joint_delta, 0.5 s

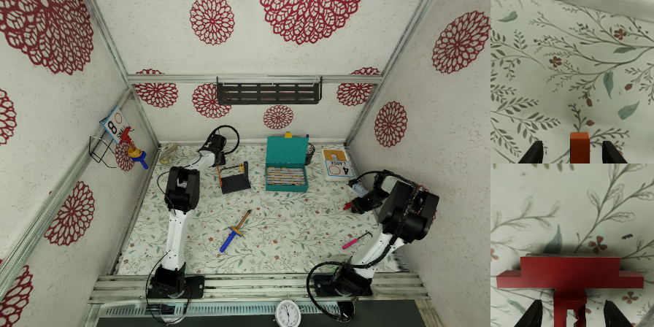R joints -33 111 70 -47 -5 -51, 307 -478 26, 11 3 -99, 34 -94 0, 51. L joints -13 139 111 -32 -15 -24, 580 210 53, 56 14 -82, 24 -97 -1, 47. Camera -127 54 885, 64 -1 -77, -1 -100 0

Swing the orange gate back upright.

R504500481519501505499 L505502503510510511499
